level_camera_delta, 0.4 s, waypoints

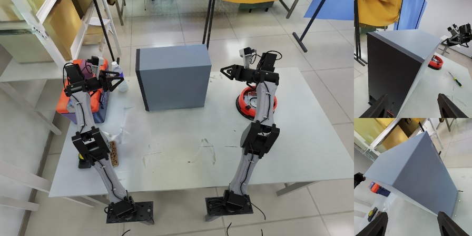R 230 625 668, -76 30 58, 62 60 50, 68. L -280 620 630, 86 10 50, 50 -32 -80, 67. Camera 956, -1 84 54, 100 1 0

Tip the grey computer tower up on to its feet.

R504471498511502497499 L492479495509498505499
